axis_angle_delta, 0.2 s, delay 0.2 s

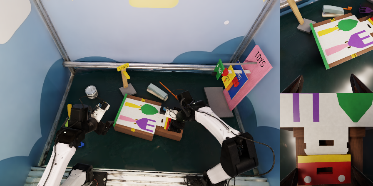R 289 -129 100, 9 41 -91, 97 -25 -2, 83. L 249 210 207, 60 -43 -67, -58 -81 0, 80. Camera -100 17 963, 56 4 -83, 4 -100 -1

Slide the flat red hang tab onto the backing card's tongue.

right position: 0.5 0.7 -0.2; rotation: 0.38 -0.92 -0.11 0.8; gripper: 7.0
left position: 0.0 0.0 0.0; gripper: 8.0
